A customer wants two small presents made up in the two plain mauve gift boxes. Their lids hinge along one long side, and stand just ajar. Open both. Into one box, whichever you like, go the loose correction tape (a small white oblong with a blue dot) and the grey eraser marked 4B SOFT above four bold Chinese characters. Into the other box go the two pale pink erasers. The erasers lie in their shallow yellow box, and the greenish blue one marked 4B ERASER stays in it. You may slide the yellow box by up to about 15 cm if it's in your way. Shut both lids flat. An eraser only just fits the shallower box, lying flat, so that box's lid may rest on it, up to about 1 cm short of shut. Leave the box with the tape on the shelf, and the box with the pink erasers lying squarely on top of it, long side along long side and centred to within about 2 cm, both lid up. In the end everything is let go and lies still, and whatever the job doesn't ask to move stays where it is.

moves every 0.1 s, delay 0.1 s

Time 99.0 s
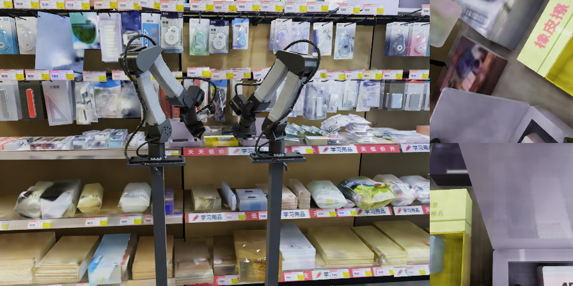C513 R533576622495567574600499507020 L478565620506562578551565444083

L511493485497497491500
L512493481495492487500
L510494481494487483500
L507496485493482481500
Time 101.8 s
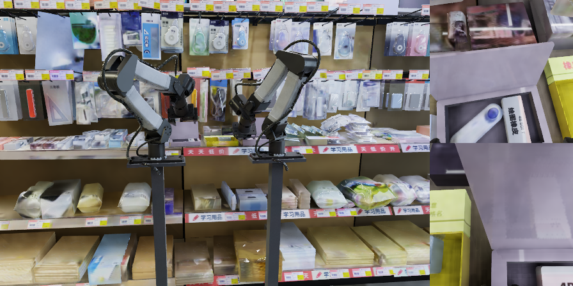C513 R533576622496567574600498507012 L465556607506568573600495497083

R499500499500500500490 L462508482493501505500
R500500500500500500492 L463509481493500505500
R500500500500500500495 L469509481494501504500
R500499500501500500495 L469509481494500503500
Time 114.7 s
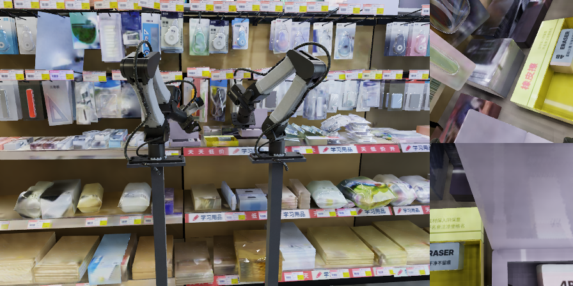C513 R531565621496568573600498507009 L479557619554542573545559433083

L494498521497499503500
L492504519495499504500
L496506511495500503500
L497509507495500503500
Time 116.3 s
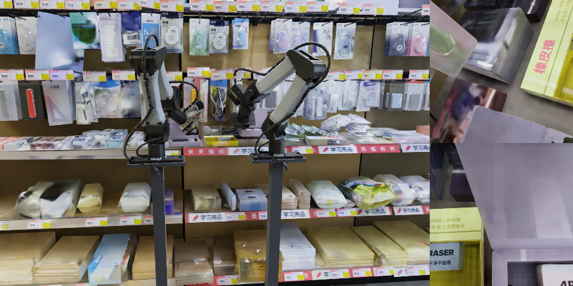C513 R531565621496568573600498507009 L477563627547554570543555429083

L499499503
L499499503
L499499503
L499499503
L499499503
L499500503
L499500501
hold
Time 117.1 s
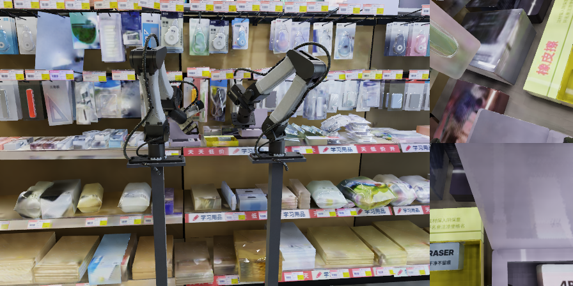C513 R531565621496568573600498507009 L477563627547554570543555429083

hold
hold
L500501491498498499500
L501503481496497497500
L504501473494495495500
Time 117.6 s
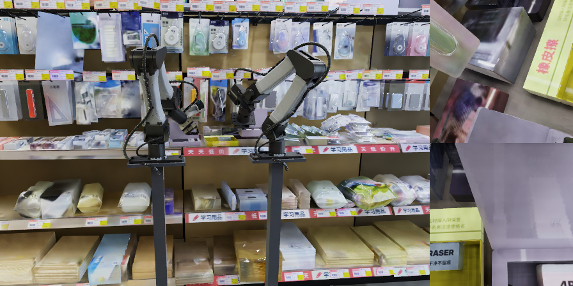C513 R531565621496568573600498507009 L476563627546554571544555429083

L506504466490494494500
L507508463485491493500
L506512463481487492500
L504519464478484491500
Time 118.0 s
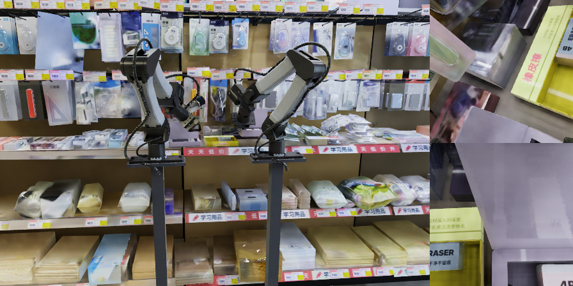C513 R531565621496568573600498507009 L479558620547553571549551430083

L502524467476482492500
L499526472476480491500
L498525475478479490500
L498521481481477489500
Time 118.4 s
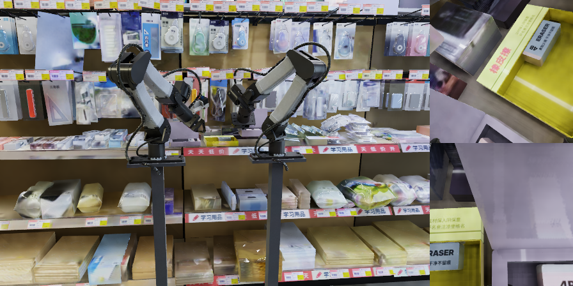C513 R531565621496568573600498507009 L483561611543561566562533429083

L498519485483477488500
L497521488485477488500
L497523491486477487500
L497526492487477487500
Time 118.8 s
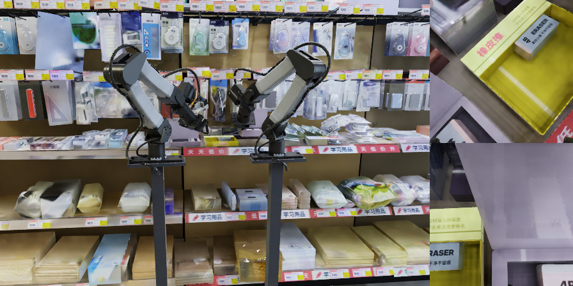C513 R531565621496568573600498507009 L485565607539566564576516437083

L497525495488478486500
L497515499493483488500
L497508501497488491500
L497489500500493495500
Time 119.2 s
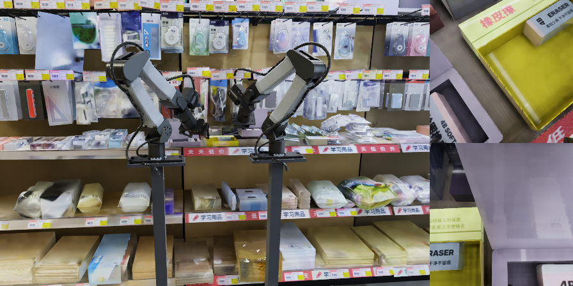C513 R531565621496568573600498507009 L484571605535570563588500452083

L496476497500496497500
L481474495500495500500
L468478494499494502500
L460495490496493505500
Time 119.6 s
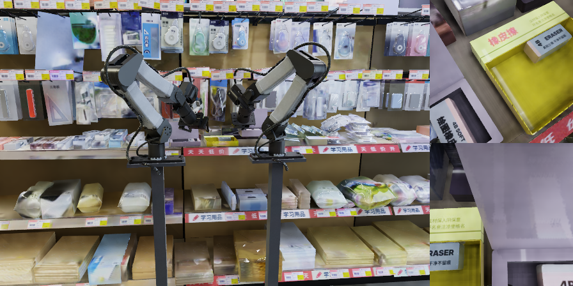C513 R531565621496568573600498507009 L481561606534565568590498457083

L460507486493496507500
L467509485493499506500
L471506487495500505500
L479504488496501503500
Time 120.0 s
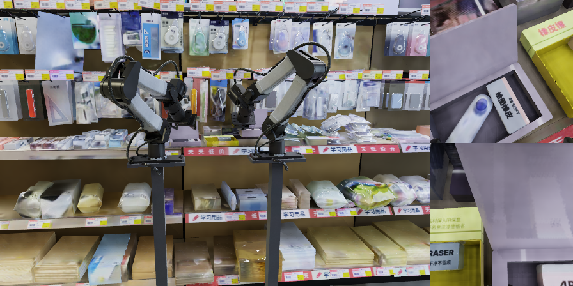C513 R531565621496568573600498507009 L467561604523569568594502467083

L488503490497503502500
L492502492497504502500
L493501493498504501500
L494499495499503501500
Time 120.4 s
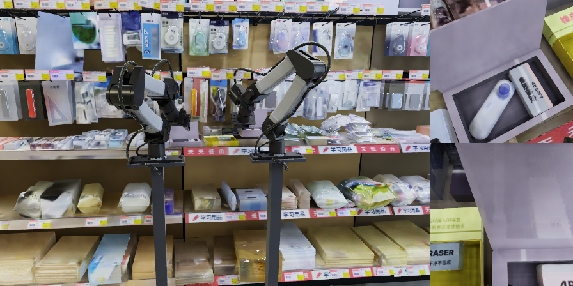C513 R531565621496568573600498507009 L462562602520571567595503468083

L495498496
L496498496500503500500
L495497497
L496497497500502500500
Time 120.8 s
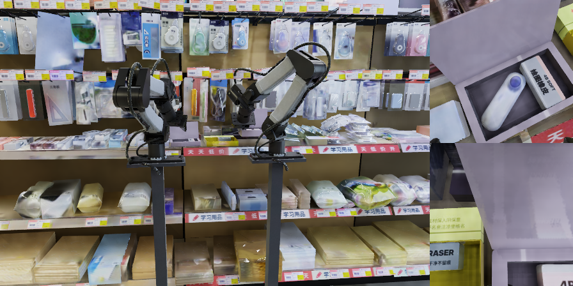C513 R531565621496568573600498507009 L459562601519572567595504468083

L500497498
L503497498500503499500
L504497498501503499500
L503498499
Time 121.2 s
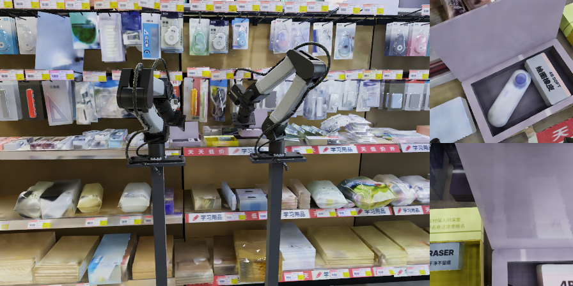C513 R531565621496568573600498507009 L457562601519572566595505468083

L503498499
L503498499
L503498499
L503498499
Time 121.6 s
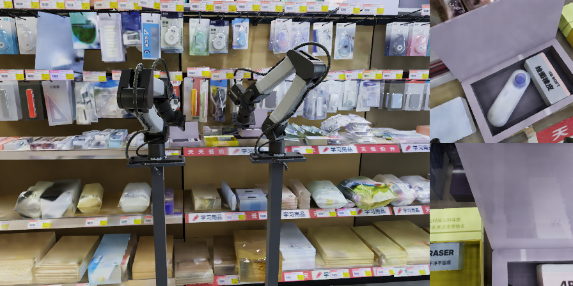C513 R531565621496568573600498507009 L457561601519572567594505468084

L503498499
L503498499
L503498500
L502499500
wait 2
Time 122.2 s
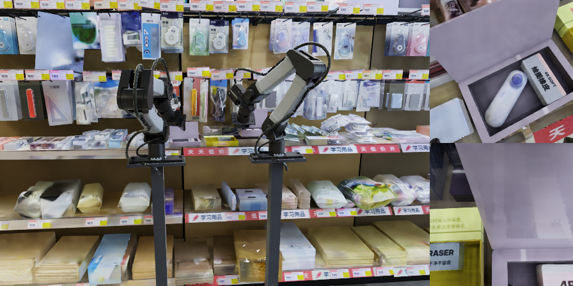C513 R531565621496568573600498507009 L458561601520572567594504467084

hold
L499500508506503498500
L497502516512506496500
L496503525517508495509
L500506526518512496509
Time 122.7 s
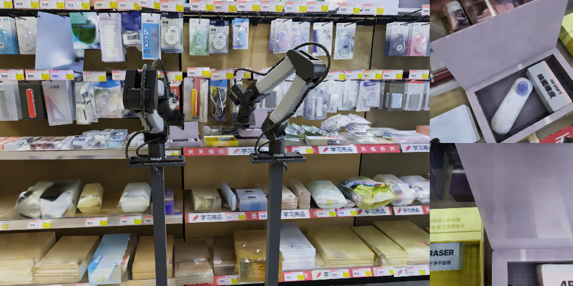C513 R531565621496568573600498507009 L455562604522566572594504467087

L505502522515512497505
L507497521515512498500
L506495520515510498500
L504498518514508498500
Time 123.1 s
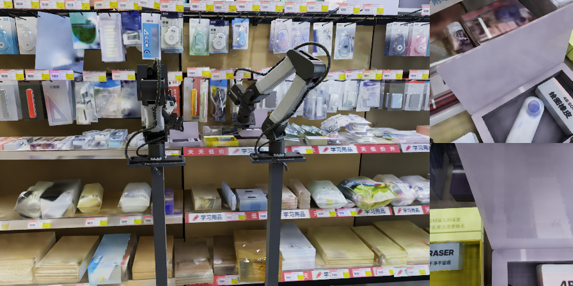C513 R531565621496568573600498507009 L455563609529558576592505461092

L504500513511506498500
L505498511509505499500
L506497510507504499500
L505500509505503499500
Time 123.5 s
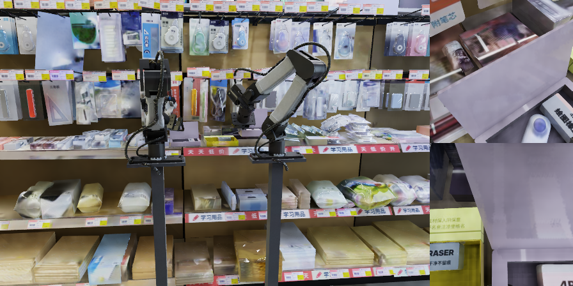C513 R531565621496568573600498507009 L455563614534552579590507457092

L506502509503502499500
L506503507502502499500
L505502504
L502501502
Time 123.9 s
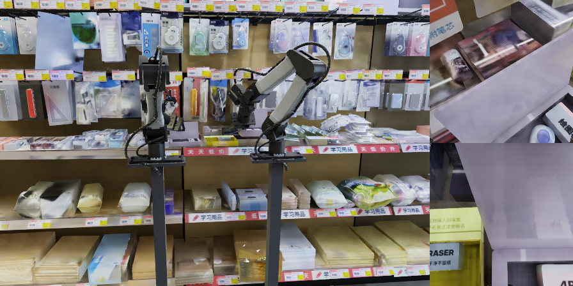C513 R531565621496568573600498507009 L456564616536551578589507455092

L502499501
L502501500
L502502500
L502501500
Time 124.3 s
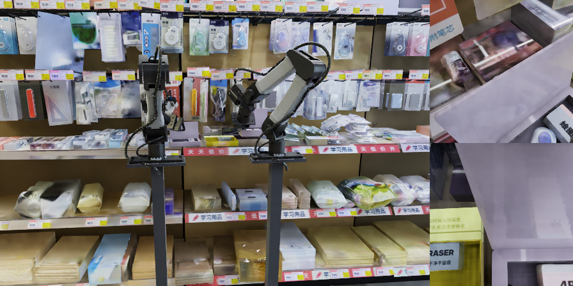C513 R531565621496568573600498507009 L456563617536550579589508455092

L502502499
L502502499
L502502499
L502502499
L502502499
L502502499
L503502499
L505502505
L507503511
L508503516
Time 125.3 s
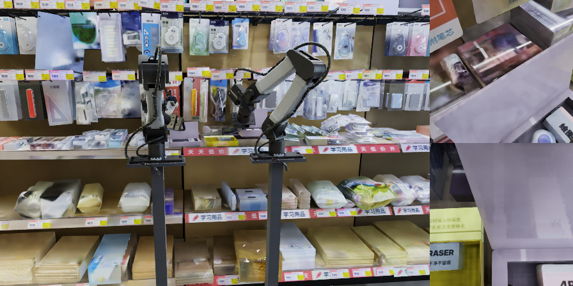C513 R531565621496568573600498507009 L458563618537549579588508453092

L506500520
L504493524504497501500
L503488527506496501500
L500490521505496501500
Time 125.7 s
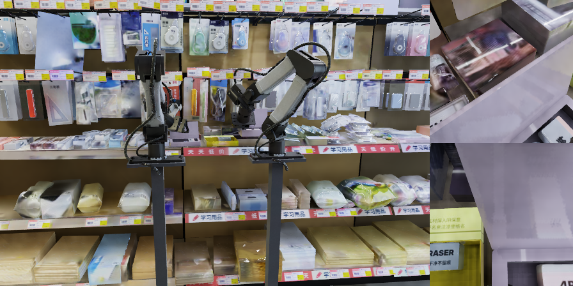C513 R531565621496568573600498507009 L461566622539551576587506452092

L498493514504496500500
L499492500503499500500
L503493488502502500500
L507493479500505501500
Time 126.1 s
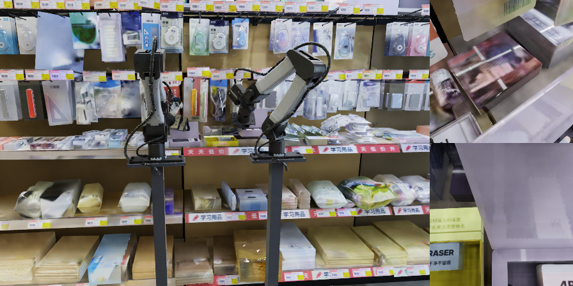C513 R531565621496568573600498507009 L461564624538549578588507453092

L511497472498508501500
L513508467490507502500
L513514464485506502500
L513518463482503502500
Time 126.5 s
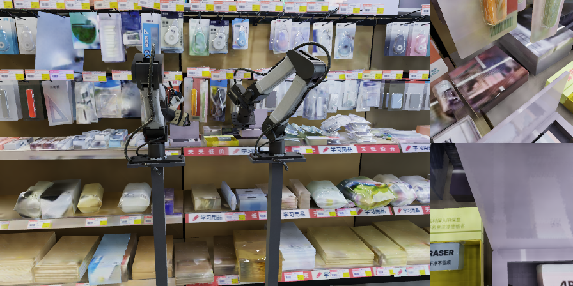C513 R531565621496568573600498507009 L463557618541547578585510449092

L511519464481500503500
L508524467481496504500
L504527469481491504500
L501531474481486505500
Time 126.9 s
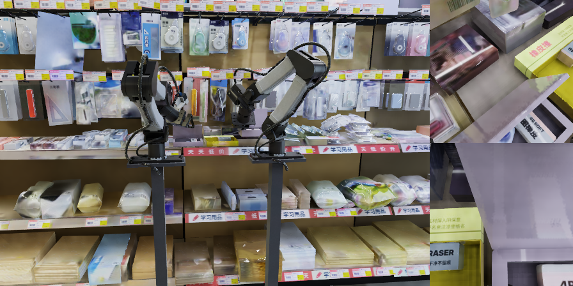C513 R531565621496568573600498507009 L469560608542558570583506445092

L498533478482482505500
L493536485483479505500
L488538490485477505500
L485532494488481504500
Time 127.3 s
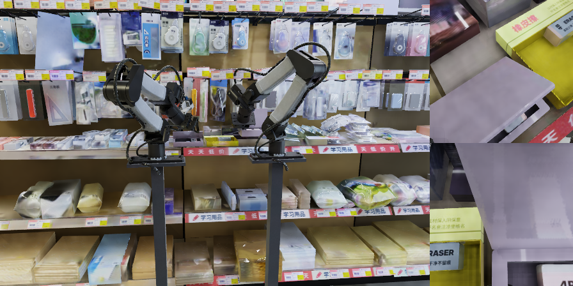C513 R531565621496568573600498507009 L473566603535568565588501452092

L485524496493485503500
L487501499497490502500
L489486498498493502500
L479479495499493503500
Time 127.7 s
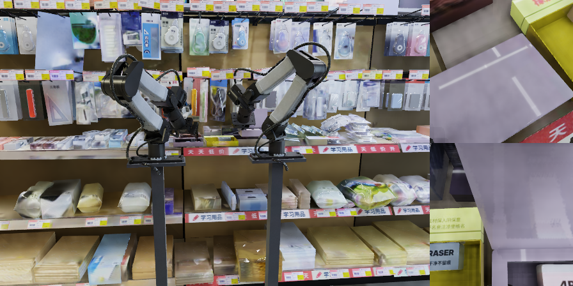C513 R531565621496568573600498507009 L471570601528573562592500460092

L468474495500491503500
L468487493499492504500
L477501490495497505500
L488509489494501504500
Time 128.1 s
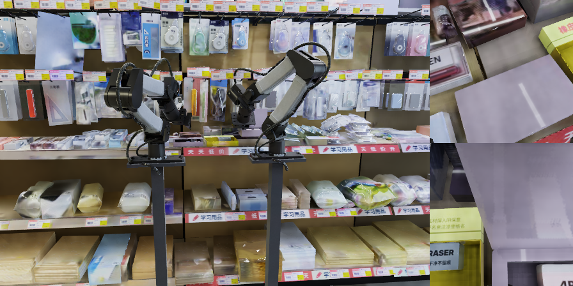C513 R531565621496568573600498507009 L463560602521569570595502470092

L491507491495501503500
L491502495498500502500
L492501496
L494500497
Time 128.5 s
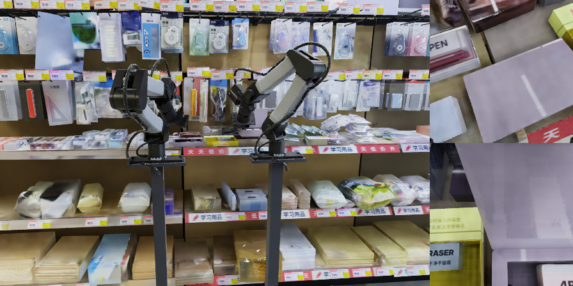C513 R531565621496568573600498507009 L459562600519572567595503470092

L497500498
L500500498
hold
hold
